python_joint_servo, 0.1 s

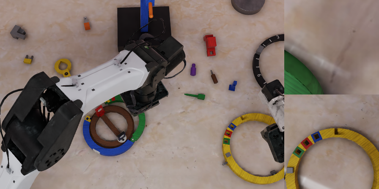R joints -2 53 41 -56 -11 -26, 203 -281 131, 38 18 -91, 43 -90 0, 24. L joints -46 132 102 -61 0 -74, 308 -6 15, 0 1 -100, 48 -87 -1, 0. Camera -6 -1 845, 39 0 -92, 0 -100 0
right.servo_j([-0.033, 0.933, 0.712, -0.970, -0.198, -0.454])
right.gripper.move(0.024)
left.servo_j([-0.795, 2.307, 1.785, -1.056, 0.000, -1.292])
left.gripper.move(0.000)

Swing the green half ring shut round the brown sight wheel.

right.gripper.move(0.023)
left.servo_j([-0.785, 2.302, 1.776, -1.052, 0.000, -1.335])
